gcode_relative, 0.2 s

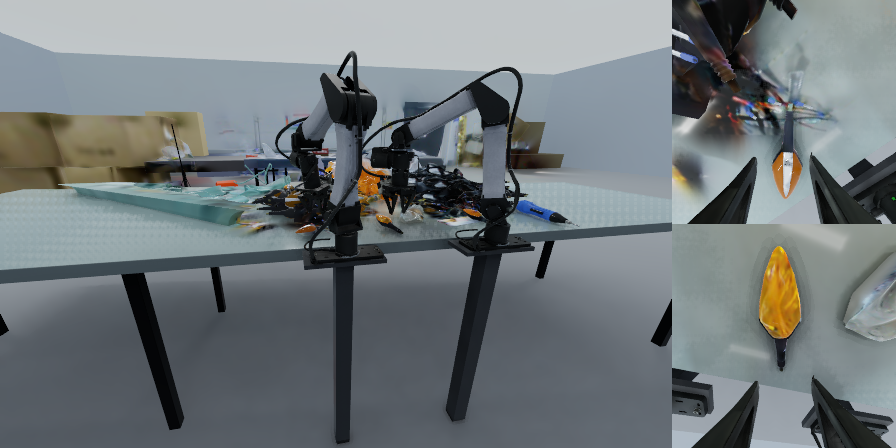R 189 6 77, -1 0 -100, 29 -96 0, 52. L 235 289 77, 12 -14 -98, -70 -72 2, 51. Camera -623 362 316, 93 -16 -32, -17 -99 0

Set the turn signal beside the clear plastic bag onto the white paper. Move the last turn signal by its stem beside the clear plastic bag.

T1 G91 G1 X2.7 Y-1.6 Z-8.4 A-0.2 B0.2 C-0.3 S52.0
T2 G91 G1 X-0.2 Y-2.6 Z-8.6 A0.1 B-0.2 C-0.6 S51.8
